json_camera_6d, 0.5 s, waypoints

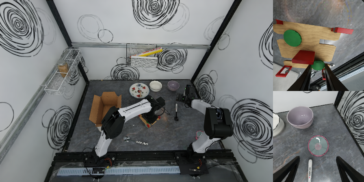R 407 57 985, 16 -7 98, 97 20 -15, 90. L 89 218 834, 0 61 79, 71 55 -43, 34. Camera 884, 2 -64 -77
{"right": {"position": [0.407, 0.057, 0.985], "rotation": [0.184, -0.978, -0.097, 0.969, 0.197, -0.146], "gripper": 0.090}, "left": {"position": [0.089, 0.218, 0.834], "rotation": [0.701, -0.567, 0.433, 0.714, 0.553, -0.430], "gripper": 0.034}}

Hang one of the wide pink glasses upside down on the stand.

{"right": {"position": [0.418, 0.053, 1.044], "rotation": [0.186, -0.978, -0.093, 0.970, 0.198, -0.143], "gripper": 0.091}, "left": {"position": [0.089, 0.218, 0.834], "rotation": [0.701, -0.567, 0.433, 0.714, 0.553, -0.430], "gripper": 0.029}}
